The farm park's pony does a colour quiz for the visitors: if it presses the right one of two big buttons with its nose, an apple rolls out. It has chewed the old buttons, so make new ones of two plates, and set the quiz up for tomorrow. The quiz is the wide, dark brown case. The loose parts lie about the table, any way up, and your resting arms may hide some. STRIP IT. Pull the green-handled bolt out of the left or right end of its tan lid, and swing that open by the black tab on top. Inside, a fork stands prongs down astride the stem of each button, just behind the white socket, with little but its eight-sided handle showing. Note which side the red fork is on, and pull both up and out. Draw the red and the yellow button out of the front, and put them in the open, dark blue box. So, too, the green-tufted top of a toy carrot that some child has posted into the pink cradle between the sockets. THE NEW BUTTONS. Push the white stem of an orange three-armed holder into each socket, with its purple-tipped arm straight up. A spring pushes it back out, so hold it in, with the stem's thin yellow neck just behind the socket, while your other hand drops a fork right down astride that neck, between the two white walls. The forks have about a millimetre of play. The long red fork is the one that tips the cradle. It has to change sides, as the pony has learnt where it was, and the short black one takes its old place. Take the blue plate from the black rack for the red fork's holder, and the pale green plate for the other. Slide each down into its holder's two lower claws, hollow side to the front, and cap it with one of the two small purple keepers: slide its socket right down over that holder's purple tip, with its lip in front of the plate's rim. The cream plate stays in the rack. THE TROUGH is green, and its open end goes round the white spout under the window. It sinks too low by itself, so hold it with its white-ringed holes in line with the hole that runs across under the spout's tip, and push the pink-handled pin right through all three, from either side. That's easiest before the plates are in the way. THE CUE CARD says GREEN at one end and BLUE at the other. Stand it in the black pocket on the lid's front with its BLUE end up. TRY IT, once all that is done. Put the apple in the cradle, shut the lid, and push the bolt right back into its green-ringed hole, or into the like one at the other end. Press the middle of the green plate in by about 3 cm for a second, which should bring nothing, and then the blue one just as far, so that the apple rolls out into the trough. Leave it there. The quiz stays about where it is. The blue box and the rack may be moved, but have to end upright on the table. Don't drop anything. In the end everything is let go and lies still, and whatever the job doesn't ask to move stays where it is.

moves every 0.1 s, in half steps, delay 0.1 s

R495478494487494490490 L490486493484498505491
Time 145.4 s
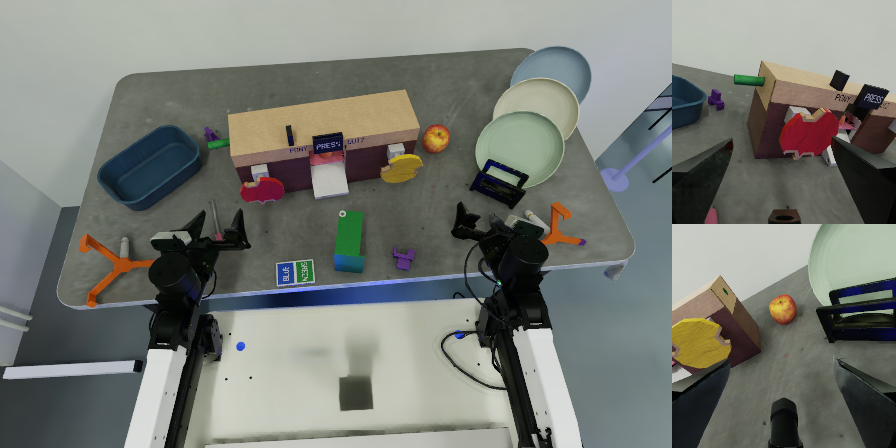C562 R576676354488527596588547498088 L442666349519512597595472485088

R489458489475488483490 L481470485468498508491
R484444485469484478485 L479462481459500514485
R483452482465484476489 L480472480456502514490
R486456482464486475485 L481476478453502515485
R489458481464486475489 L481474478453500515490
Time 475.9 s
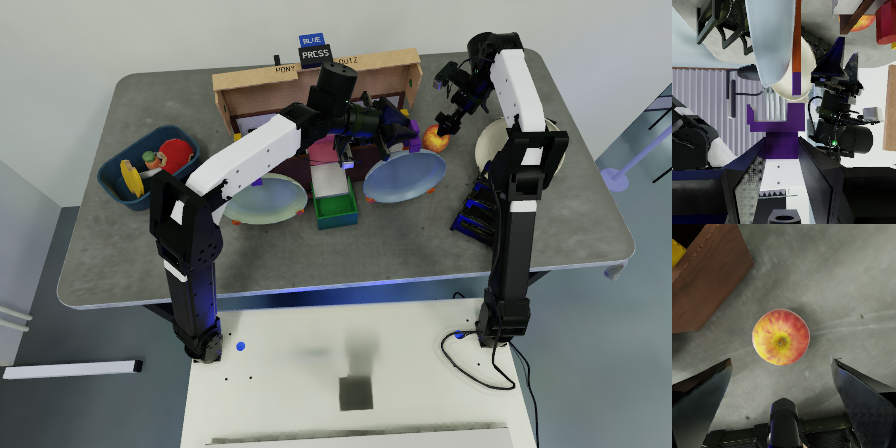C562 R570681418482597517563498577084 L540639379591536519480498598028

L500488503
L500488503
L502490501
L502492501
L500494500
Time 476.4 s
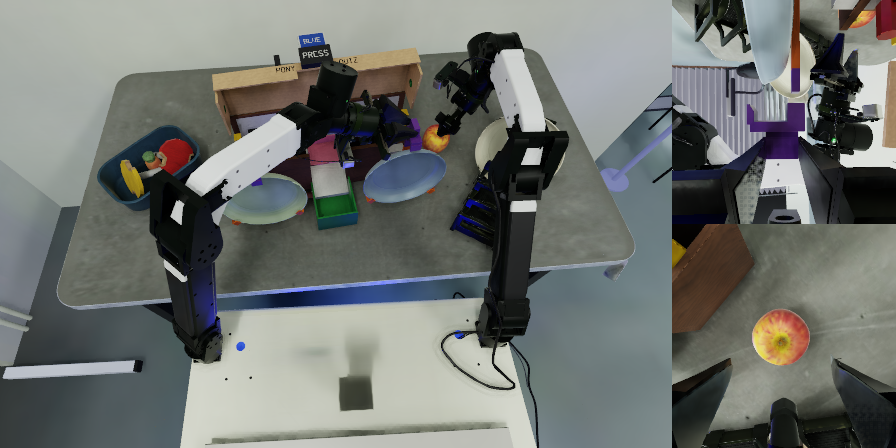C562 R570681418482597517563498577084 L540638379592535520480497598028

hold
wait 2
L499502502501500496490
L497504500502500491490
L499508502502500491490
L500510500
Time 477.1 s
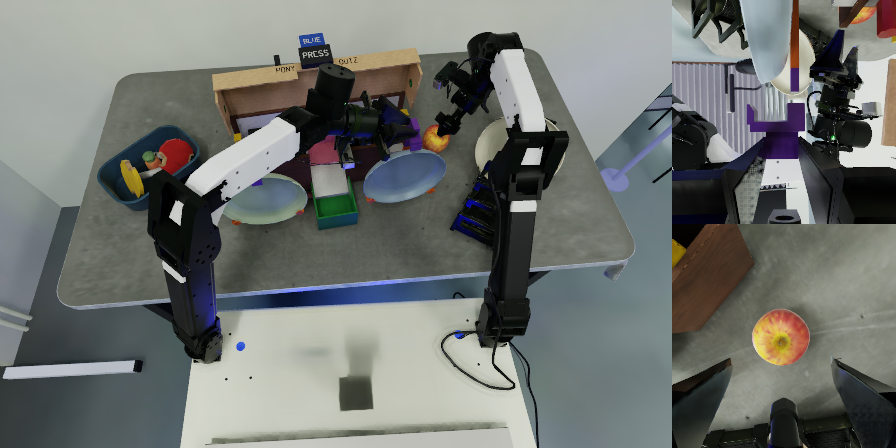C562 R570681418482597517563498577084 L540639379593532520480497598028

L500506500
hold
hold
hold
hold
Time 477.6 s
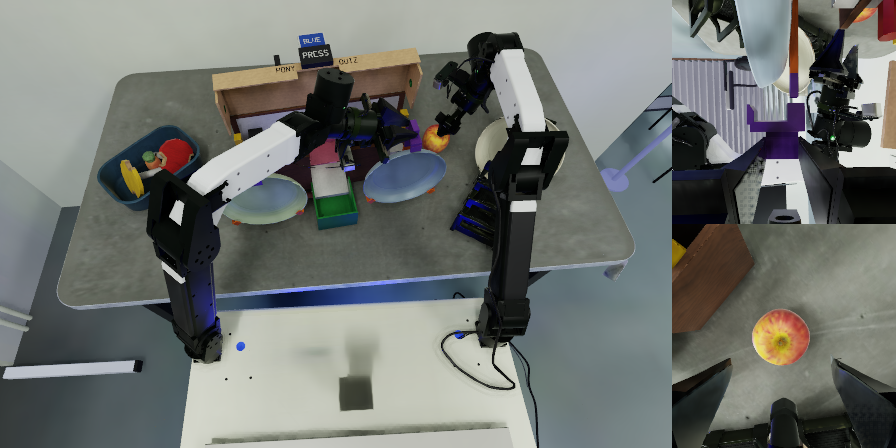C562 R570681418482597517563498577084 L540640379593531520480497598028

L500508500
L500514500
L500512500
L500510500
L499512502
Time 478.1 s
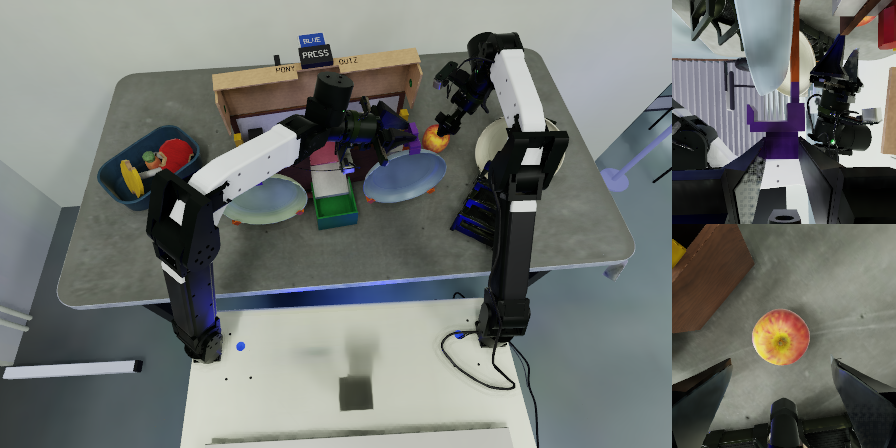C562 R570681418482597517563498577084 L540642379593530520480497598028

L500512500
L502512501
L502514501
L502514501
L502516501
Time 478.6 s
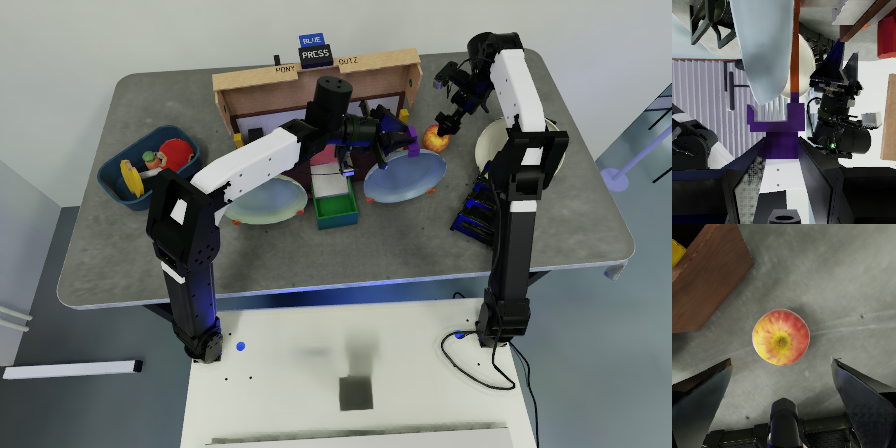C562 R570681418482597517563498577084 L540644379593530520480497598028

L502518501
L502516501
L502512501
L502508501
L502508501
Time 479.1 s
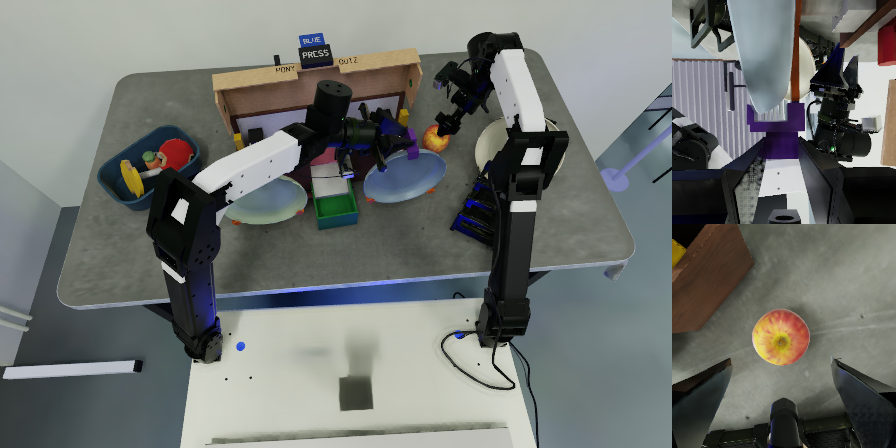C562 R570681418482597517563498577084 L540645379593530520480497598028

L502508501
L502506501
L502506501
hold
hold
hold
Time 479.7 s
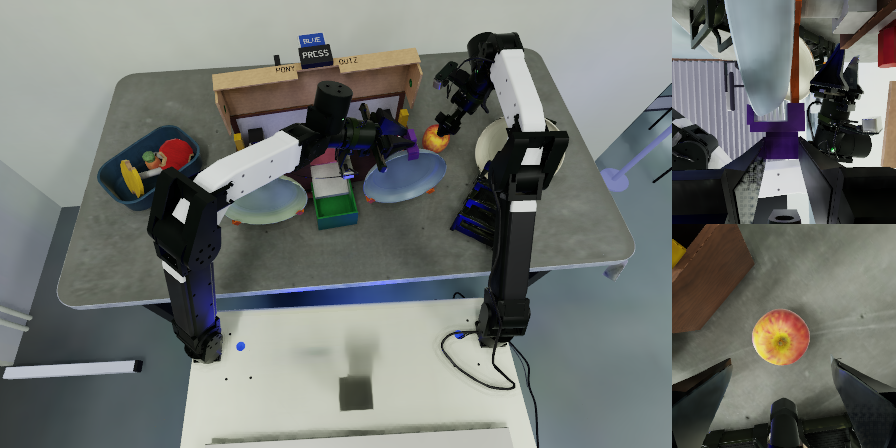C562 R570681418482597517563498577084 L540646379593530520480497598028

R498498499500516500500 L500502500499500502522
R498498496499530502500 L500502500499500502522
R498494499502532501500 L482498497499500502518
R499490502504524501500 L469488494
R500492503504516498500 L465484493
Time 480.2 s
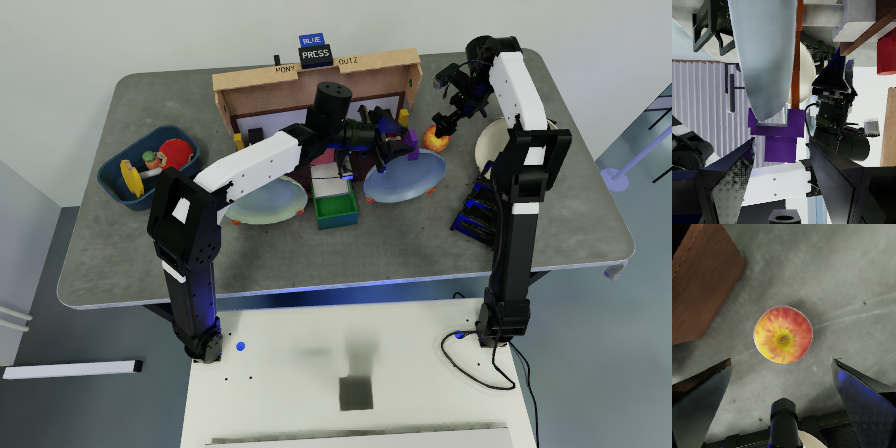C562 R570682417484597518575500566084 L537647379593532520479499598048

R502492504504512498500 L470482493
R502492504503510500500 L476488492
R500492503503510500500 L480490493
R500492500503508500500 L483488492
R502492501504508498500 L482488494
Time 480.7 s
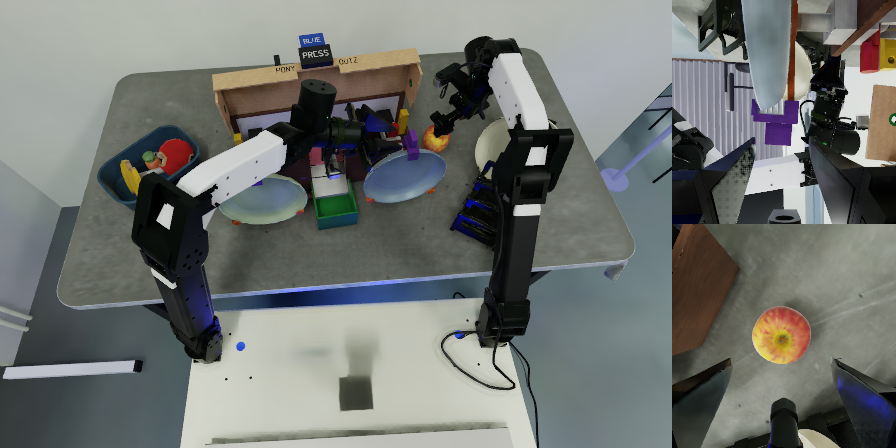C562 R570682417485597519580500561084 L532645378593531520479499598048

R500490503504506498500 L482488494
R500492503504506498500 L484490495
R500492503 L491492496
R502492504 L495494496
R502492504 L498494496
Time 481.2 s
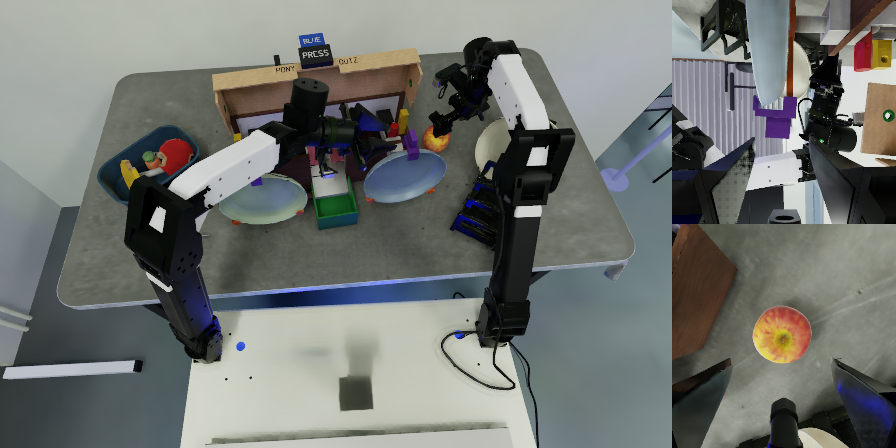C562 R570682417486597520581500558084 L530644378593531520479499598048

R502492504 L498494496
R500492503 L498494496
R500494503 L498494496
L498494496
L498496499
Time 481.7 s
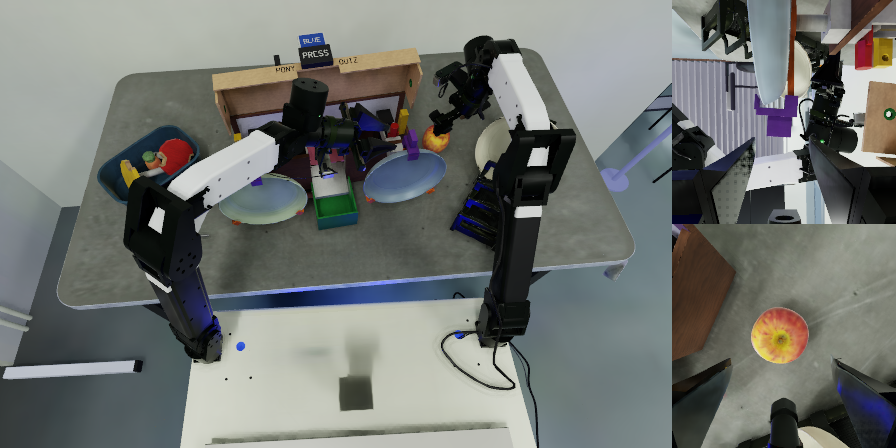C562 R570681417487597522582498558084 L530643377593531520480498598048

hold
hold
R495530506
R491552511
R489560514
R491540511
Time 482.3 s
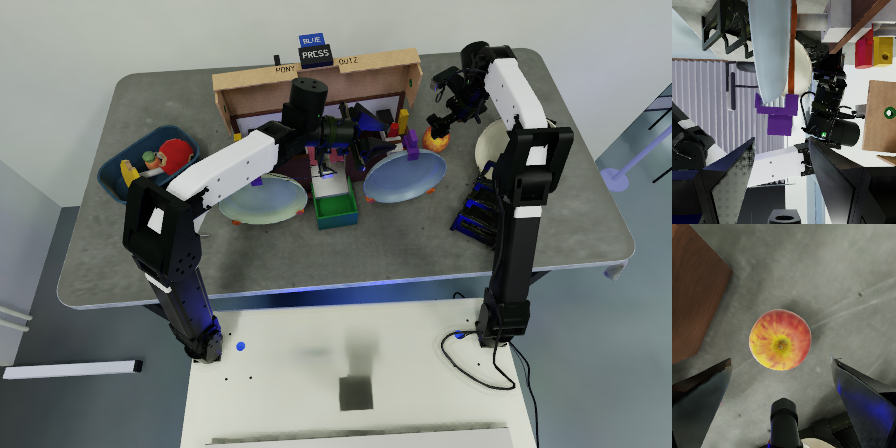C562 R569687418487597522582498558084 L529643377593531520480498598048

R494536508
R495534506
R495538506
R495534506
R496528505
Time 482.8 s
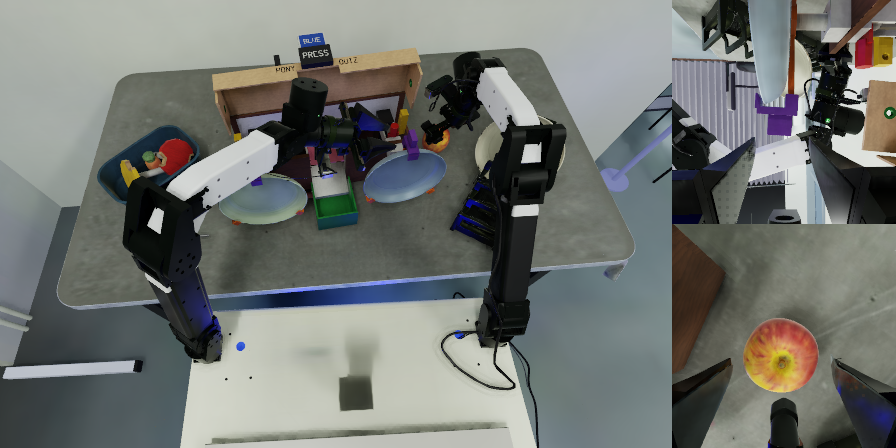C562 R568693420487597522582498558084 L529643377593531520480498598048

R498526503
R498526503
R498526503
R496526502
R497520500
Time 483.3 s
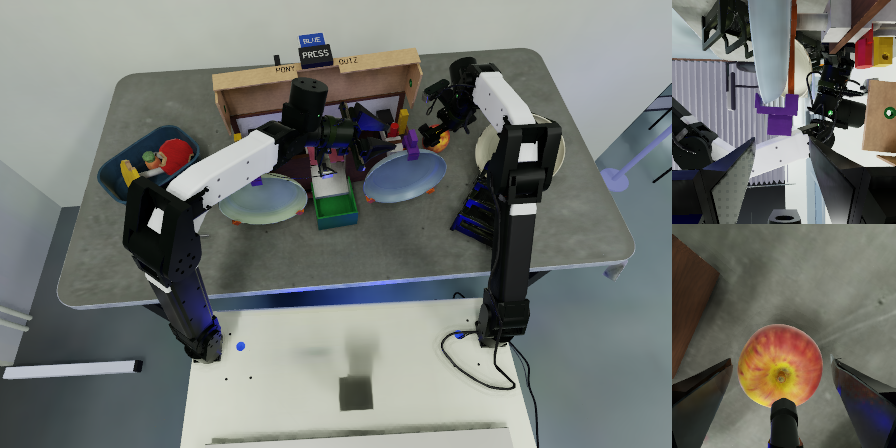C562 R567697421487596523582498558084 L529643377593531520480498598048

R498514499
R501510498
R501510498497500500460
R501510498497500500460
R500510497497500500460
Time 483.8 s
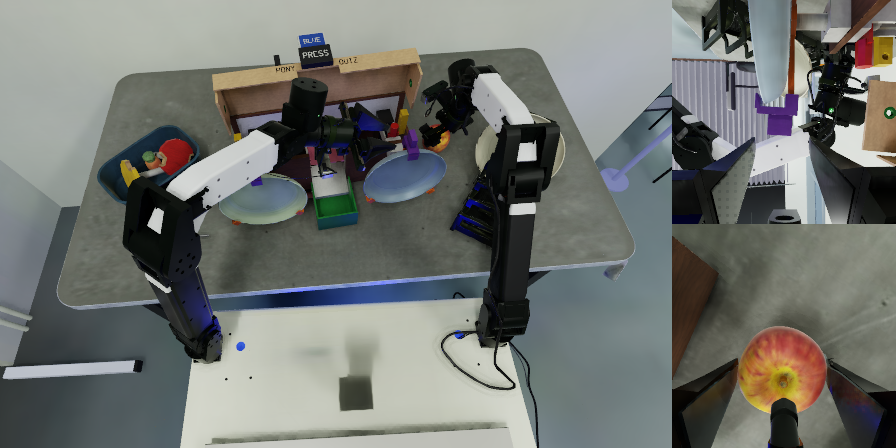C562 R567698421487596523582498558069 L529643377593531520480498598048

R498508499497500500460
R498508499497500500460
R500508497497500500460
R500506497
R500506497
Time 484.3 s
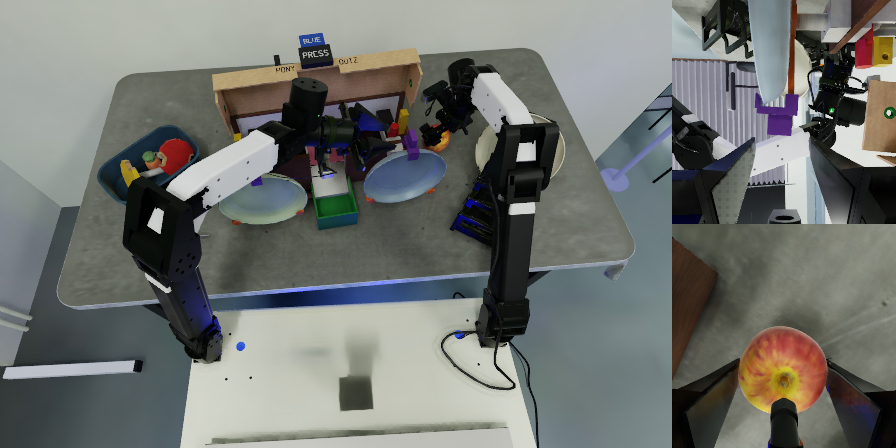C562 R567698421487597522582498558069 L529643377593531520480498598048

R500506497
R498506499
R498506499
R500506497
R500506497
R500506497
R500476497 L488500496503496510500
R498446493 L475498493507492518500
R499422489 L466496494510490523500
R499434494 L478500499507492518500
R497436480501502498490 L477504497505492519500
R494428468 L471504495507492523500
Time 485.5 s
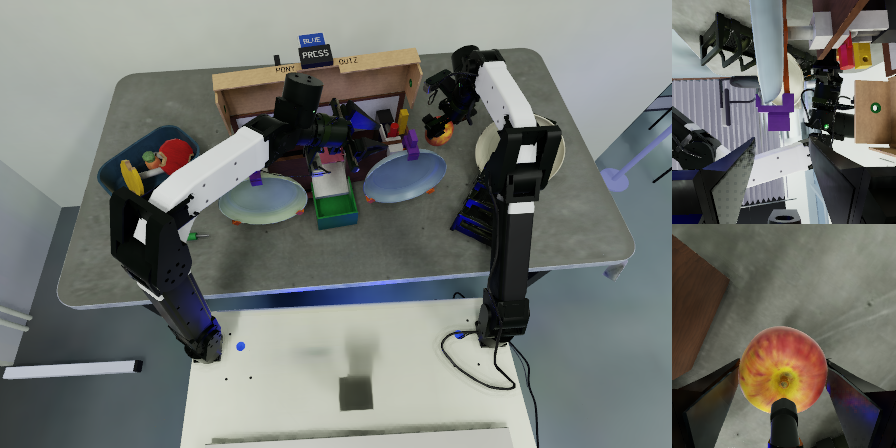C562 R567689420487597520582499557069 L524642376587541526476491597048

R494412462501504498490 L465498493511492526500
R495432476 L475500496507494518500
R496438472 L471504495507494518500
R496432466501502498490 L462504494506492522500
R493414460504504498490 L455498493509490524500
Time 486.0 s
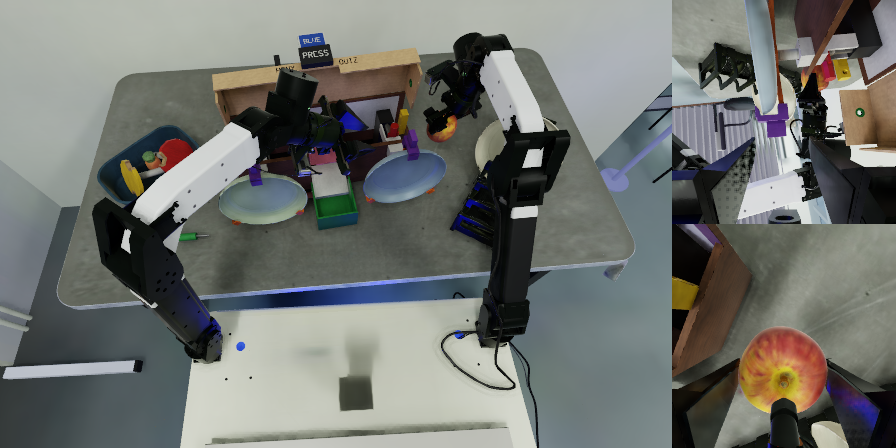C562 R565676413488598518583500556069 L517641374579552532474481595048

R495432471506504499490 L467500497507492518500
R490438470 L462502496507494520500
R487434465506502499490 L451500495507492523500
R484420458507502500490 L440496492509490527500
R487438470507502500490 L458498496505494519500
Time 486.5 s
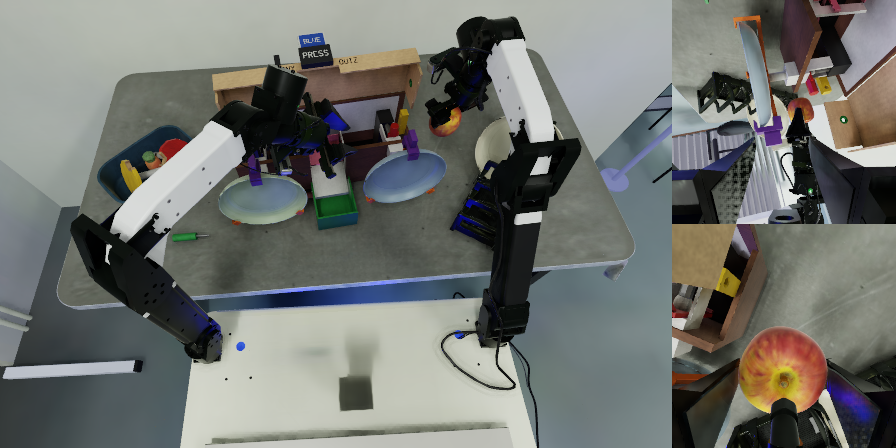C562 R562662406488597522584498555069 L507639372568562540473471592048

R481444473509500502490 L455502496504494521500
R470442470512500501490 L442500493506492525500
R458426466513498503490 L429494491509490527500
R471442475512500501490 L452496494507494520500
R467456480510498503490 L451498495504494521500
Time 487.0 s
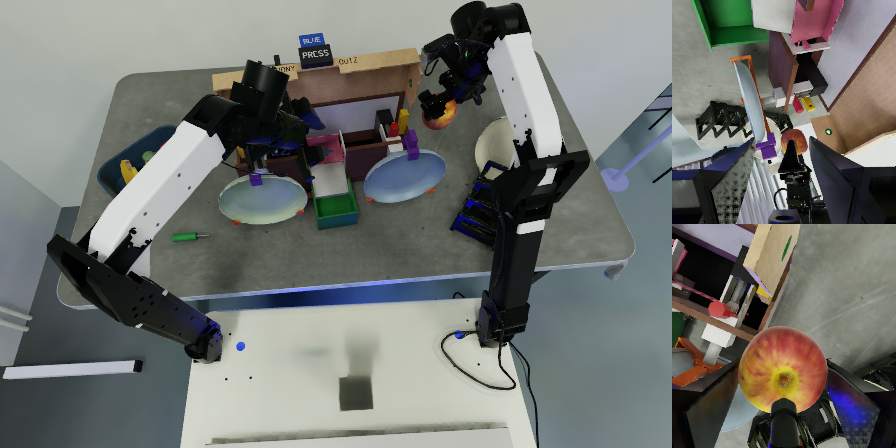C562 R554650400486595527583496556069 L495637370556569546474463589048

R456456482513498503490 L439498491505494524500
R437446480516494505490 L424492490507492528500
R457454487515496504490 L448494493507494520500
R458464493514498505490 L445498493506496522500
R446470494515498507490 L434498490505494526500
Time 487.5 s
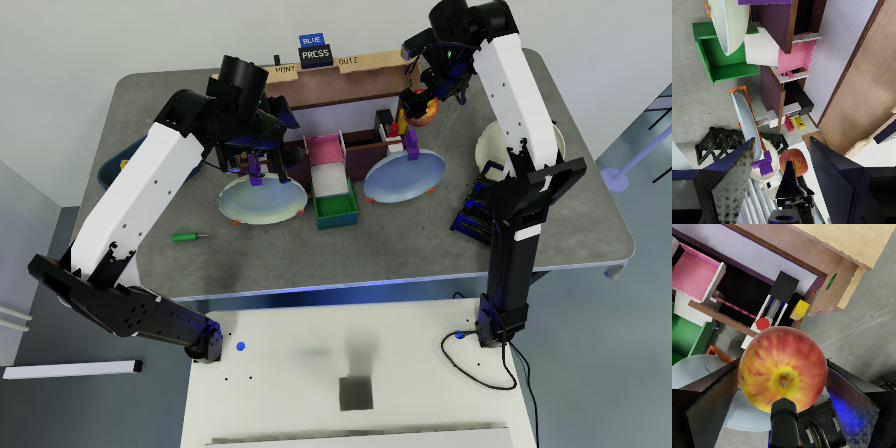C562 R543645397483593532581495558069 L483635368544575550477456587048

R426468491516494509490 L421494488505492529500
R452470494514496508490 L446496491504494521500
R456482499512498507490 L443500492503496522500
R446490501511498509490 L434502490503494525500
R424492500513496510490 L420498486505492529500
